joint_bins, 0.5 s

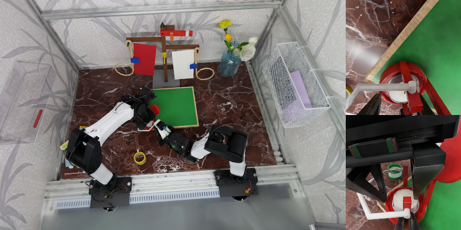R joints 65 109 33 65 22 3, 251 76 111, 73 66 -16, 67 -74 1, 8. L joints -34 95 74 -59 2 -76, 275 112 117, 12 -13 -98, 65 -74 17, 45. Camera -135 4 987, 45 -2 -89, -7 -100 -1

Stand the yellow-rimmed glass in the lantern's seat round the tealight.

129 128 128 127 129 128 0 137 105 142 85 128 147 92
